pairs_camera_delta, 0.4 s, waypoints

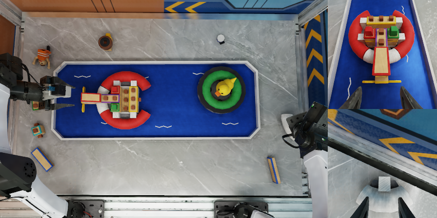R 491 58 784, 48 -12 87, 39 92 -9, 41. L -316 -43 746, 70 7 71, -1 100 -9, 58. Camera 860, 1 -10 -100

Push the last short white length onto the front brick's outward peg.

R: position x=+8 y=-1 z=+17 rotation rx=-0.6 ry=-0.1 rz=+0.9 grip=-1 | L: rotation rx=+0.1 ry=+0.0 rz=+0.0 grip=-1
